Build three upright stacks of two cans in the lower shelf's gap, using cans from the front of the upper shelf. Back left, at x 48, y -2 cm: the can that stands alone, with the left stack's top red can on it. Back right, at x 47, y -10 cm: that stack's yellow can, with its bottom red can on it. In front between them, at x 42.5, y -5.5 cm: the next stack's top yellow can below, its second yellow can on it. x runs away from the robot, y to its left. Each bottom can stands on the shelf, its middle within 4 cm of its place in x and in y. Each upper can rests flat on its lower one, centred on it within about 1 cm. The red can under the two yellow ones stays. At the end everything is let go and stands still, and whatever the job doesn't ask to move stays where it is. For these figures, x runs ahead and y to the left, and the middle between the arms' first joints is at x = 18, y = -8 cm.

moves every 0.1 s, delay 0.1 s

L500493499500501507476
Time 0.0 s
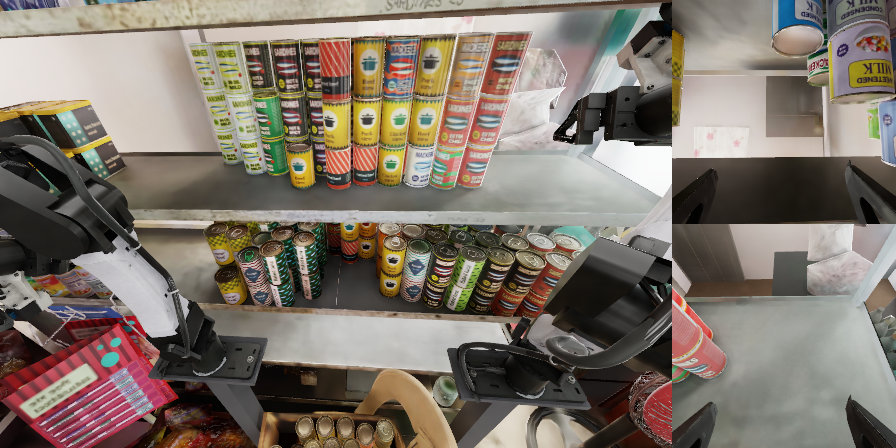C537 R597534357510556582599500488092 L360584350508554584401499510092

L499487497499502515476
L500477495499503522489
L503467495500503528500
L505460493500503530500
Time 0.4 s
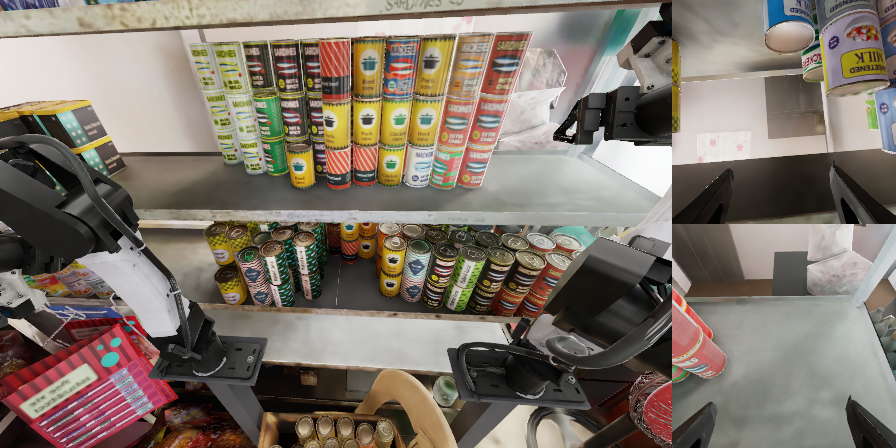C537 R597534357510556582599500488092 L360581350502555584402485512069

L505455493501502531500
L507451494502503532500
L509447496502503533500
L513445500503504533500
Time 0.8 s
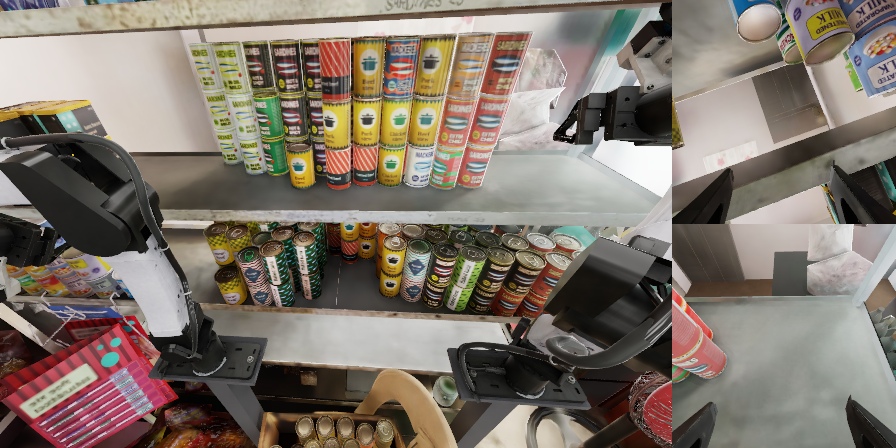C537 R597534357510556582599500488092 L362569347488554583410459514069

L517444503503505533500
L521446506504506532500
L524448509504508532500
L528452514504510531500
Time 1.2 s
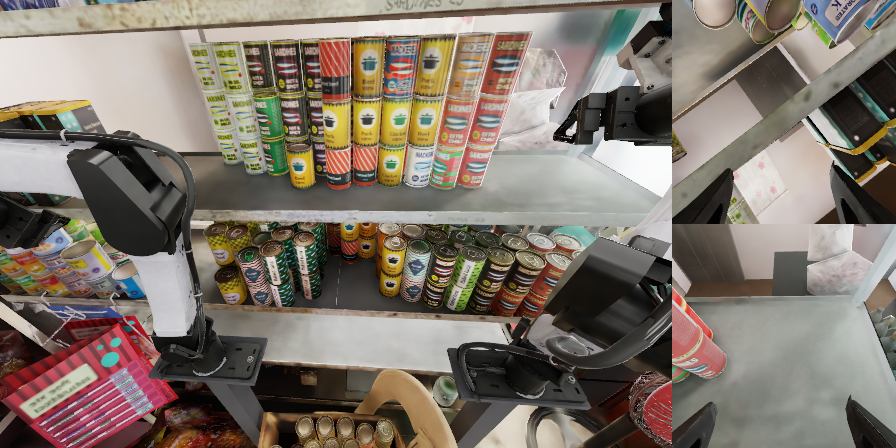C537 R597534357510556582599500488092 L367556348477548585426435516069

L532454517505512530500
L536459521505515529500
L538462523505517528500
L529471518504513522500
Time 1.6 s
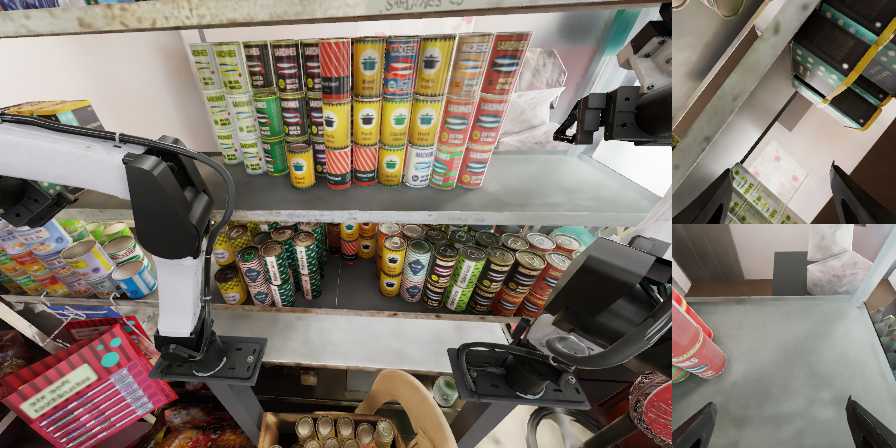C537 R597534357510556582599500488092 L377546353477539589446419522069

L530474517504514521500
L535476519504515521500
L529480516504513518500
L534482515504514518500
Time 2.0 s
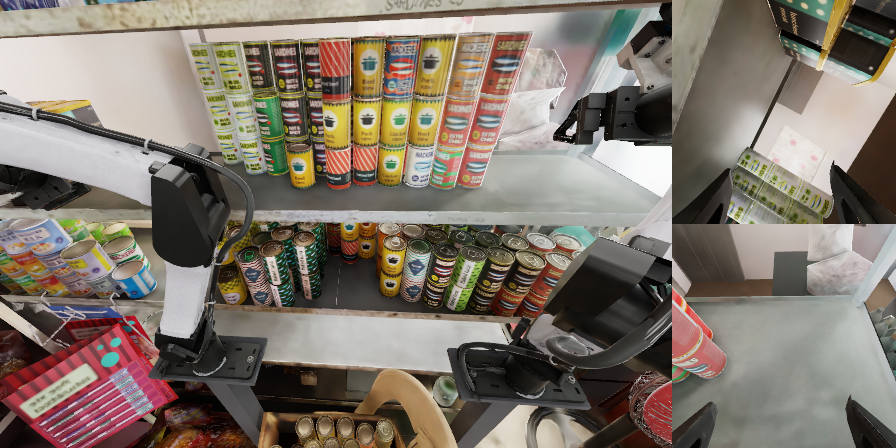C537 R597534357510556582599500488092 L384541358482534592461411525069

L538487516504516518500
L530490513504513515500
L534491512504514515500
L539492513504517515500
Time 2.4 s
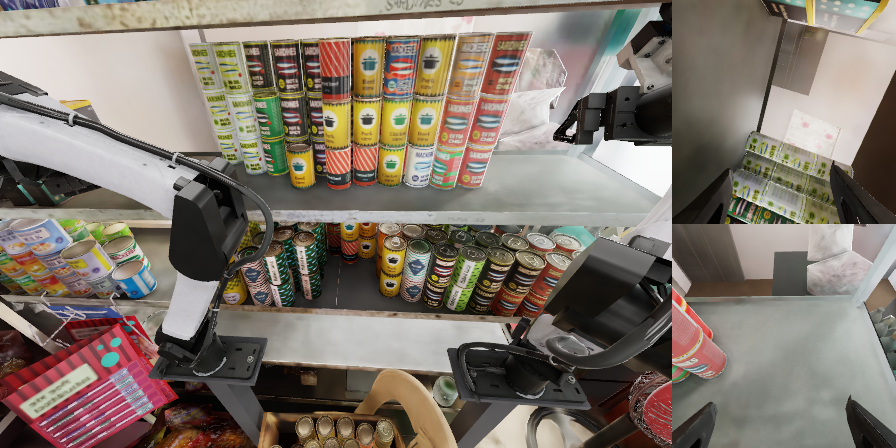C537 R597534357510556582599500488092 L395538363491530595481406528069

L531494510503514512500
L534494508504515514500
L538495508504517516500
L545497508504520518500
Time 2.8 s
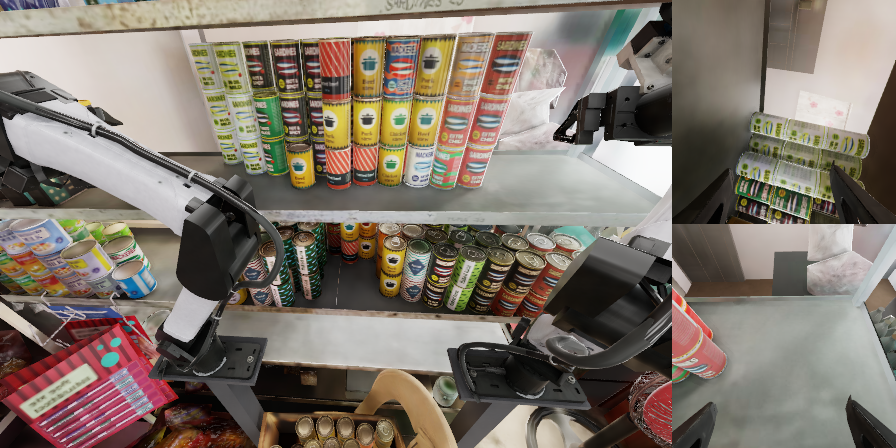C537 R597534357510556582599500488092 L406536367503527596499404527069

L547499506504521519500
L545502503504520518500
L542504501504519518500
L540506499504518518500
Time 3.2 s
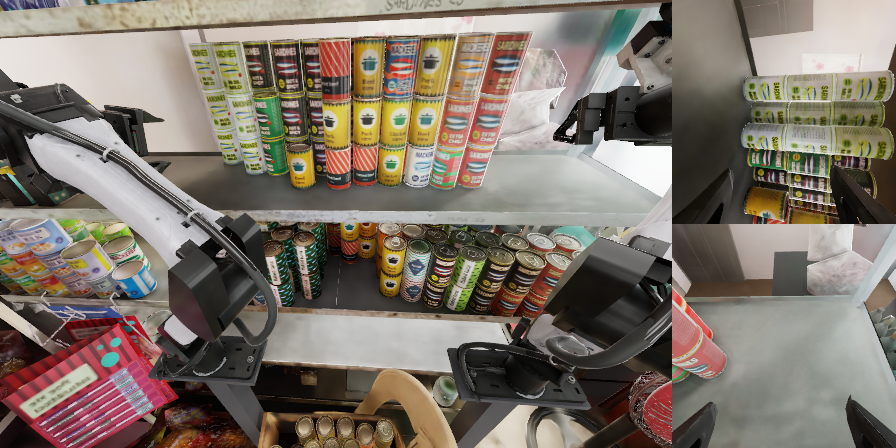C537 R597534357510556582599500488092 L420536369521525595519404521069

L538507497504518518500
L536508495504517518500
L533509495505517519500
L530509494506516519500
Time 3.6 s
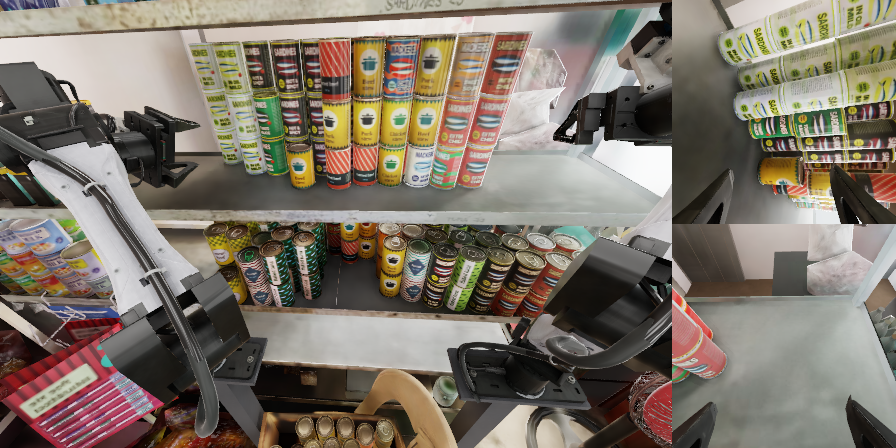C537 R597534357510556582599500488092 L435539368542526587540409508069

L528510494506515519500
L525509493508514520500
L522509493509513521500
L518508494511512522500
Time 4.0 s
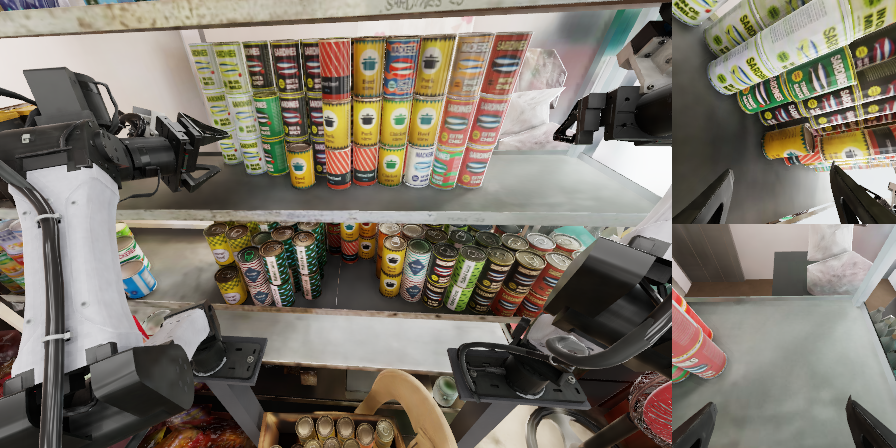C537 R597534357510556582599500488092 L447542366556530578555417492069

L516508495513511522500
L513508496515510523500
L511507496516509523500
L508506497517508523500
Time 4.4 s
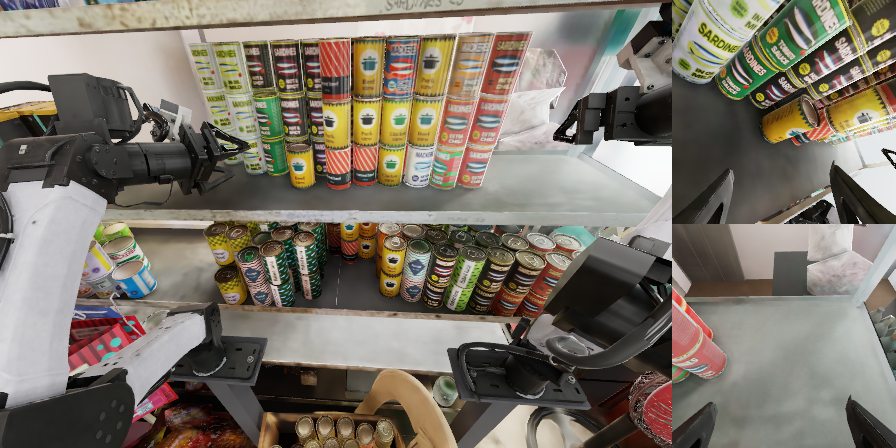C537 R597534357510556582599500488092 L454545364563533571567431473069

L507506497519507523500
L505506497520506523500
L503506498521505522500
L501505499522504522500
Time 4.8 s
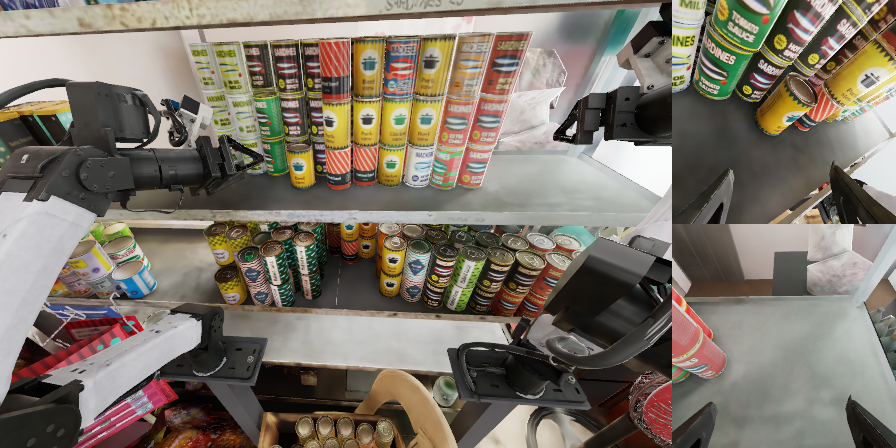C537 R597534357510556582599500488092 L459547362565534568574451454069

L501505499522505522500
L498502500517502516500
L497502501517501514500
L498501499517502513500
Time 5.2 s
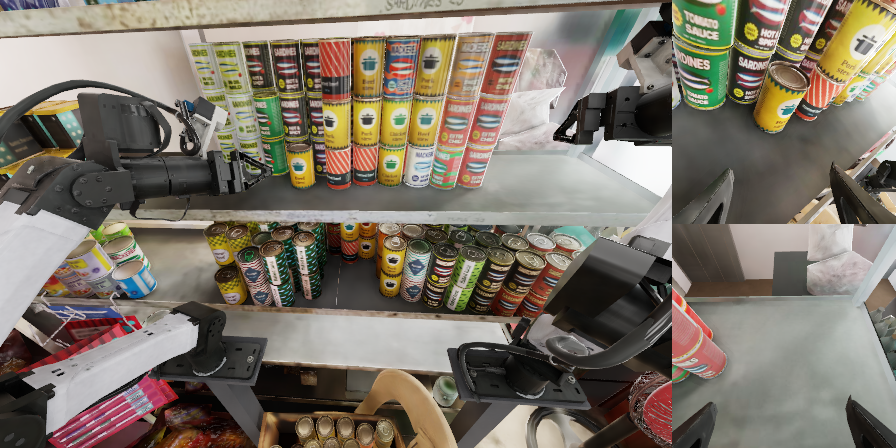C537 R597534357510556582599500488092 L462550361564534569577471442069

L499501498516503513500
L499500498516503513500
L499501497517503513500
L499501496518503513500
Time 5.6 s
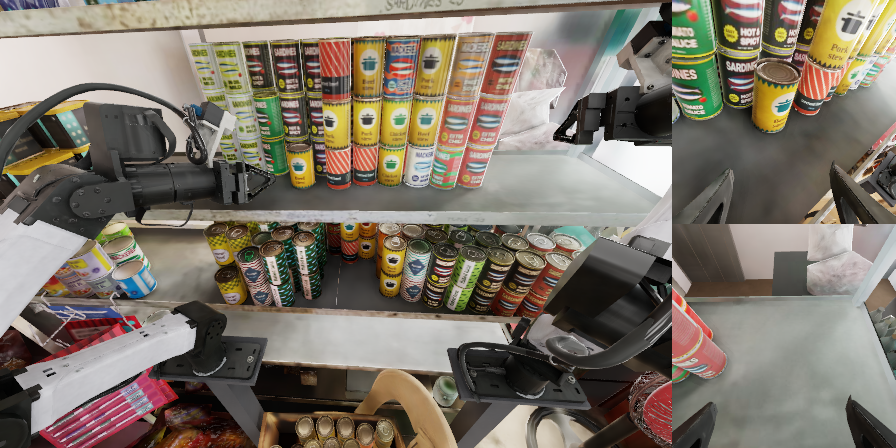C537 R597534357510556582599500488092 L464552359565532569575488435069

L497499498514501509500
L495497501510499506500
L494496502506498503500
L495496501505498502500
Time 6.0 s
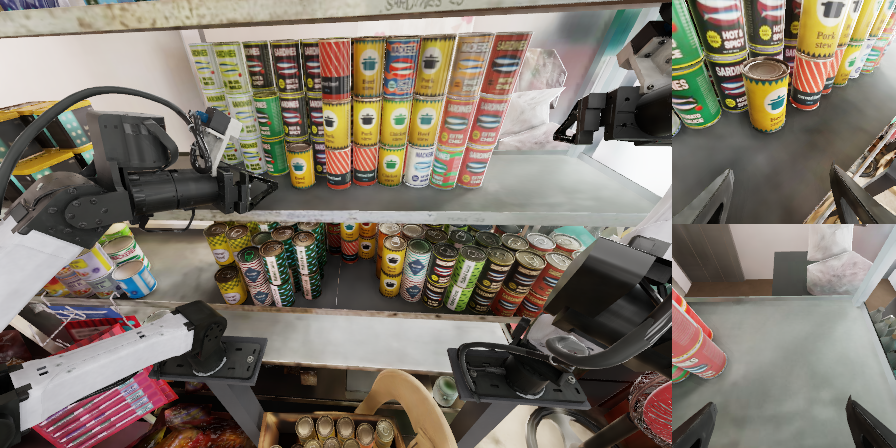C537 R597534357510556582599500488092 L464553359565531570574499432069

L497496500504499501500
L496496500504499501500
L497496499503499500500
L499498499
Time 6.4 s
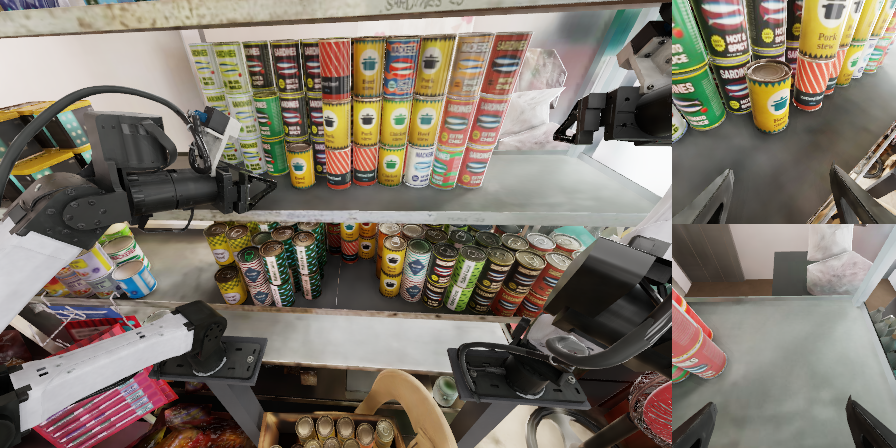C537 R597534357510556582599500488092 L463552359564530571574501433069

hold
hold
hold
hold
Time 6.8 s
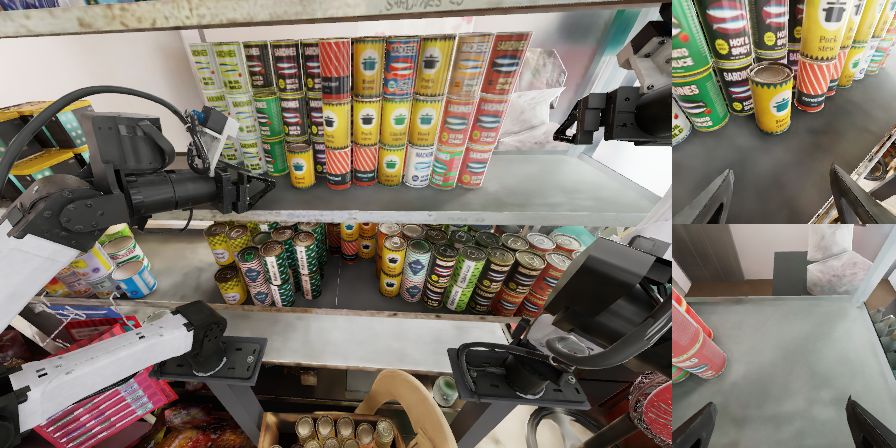C537 R597534357510556582599500488092 L463552359563529572575502434069

hold
L504501507
L508502514
L515505525
L521511534497501502500
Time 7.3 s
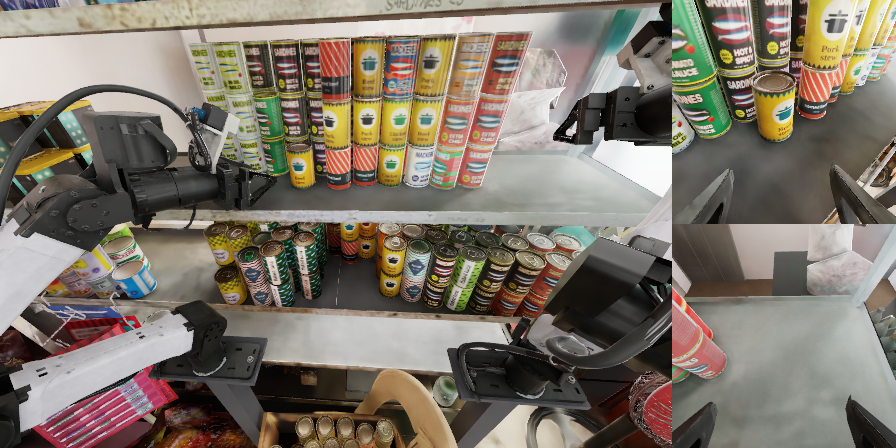C537 R597534357510556582599500488092 L464550361563526574576502435069

L522513534497502503500
L521513529497502502500
L519508524498502501500
L516506520498502501500
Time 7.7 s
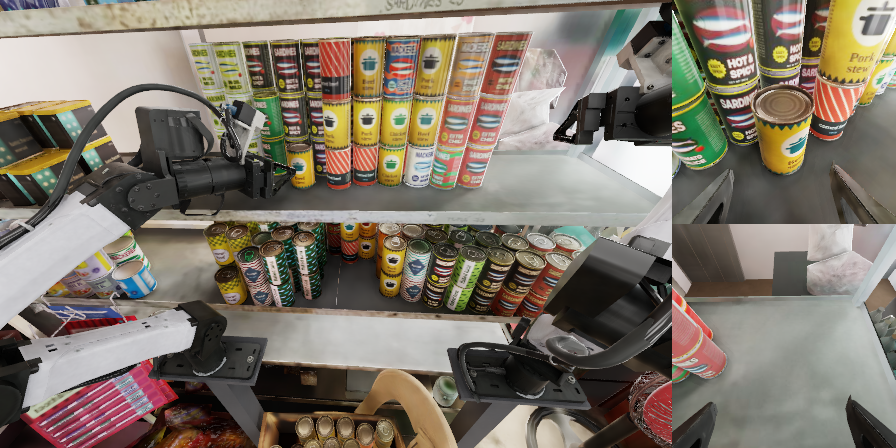C537 R597534357510556582599500488092 L471552374562527574576503435069

L514506517498502501500
L512504513
L509502508
L509501506
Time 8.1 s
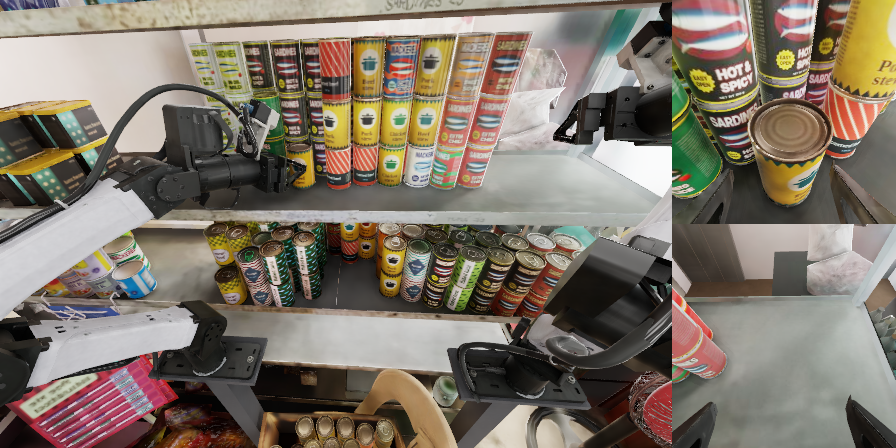C537 R597534357510556582599500488092 L475554379562528573576502435069

L508500506
L508500507
L508499507
L508497506
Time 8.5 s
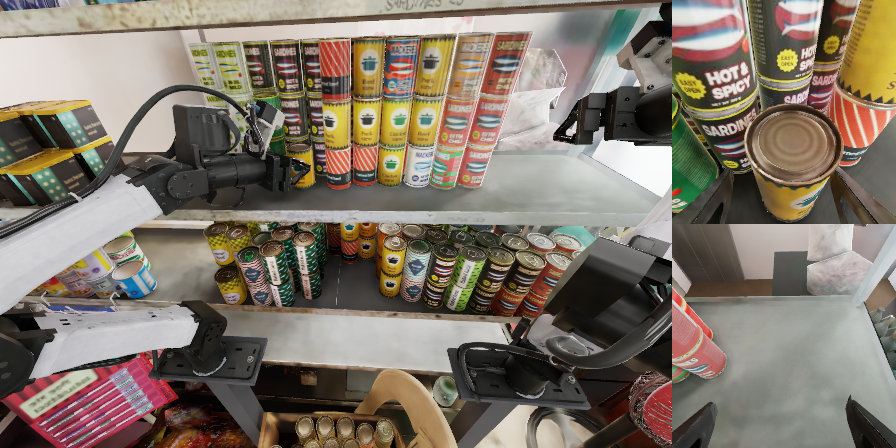C537 R597534357510556582599500488092 L477555381562529573576502435069

L507496505
L505495503
L503494502
L502492501
